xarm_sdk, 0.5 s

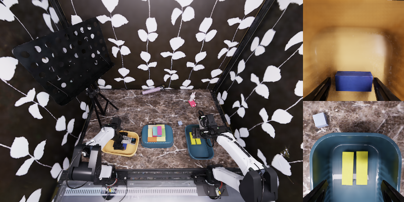R 248 -270 95, 36 3 -93, 0 -100 -3, 85. L 204 249 21, -1 -23 -97, -99 13 -2, 74. Camera -101 71 899, 62 -2 -78, -1 -100 2
right.set_servo_cartesian([248.3, -270.0, 94.6, -178.4, -21.1, -0.6])
right.set_gripper_position(764)
left.set_servo_cartesian([204.0, 249.2, 20.8, -178.7, -13.4, -97.9])
left.set_gripper_position(670)

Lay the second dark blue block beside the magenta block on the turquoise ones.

right.set_servo_cartesian([248.2, -270.1, 94.4, -178.4, -21.1, -0.5])
left.set_servo_cartesian([204.0, 251.8, 18.4, -179.8, -11.6, -97.6])
left.set_gripper_position(676)
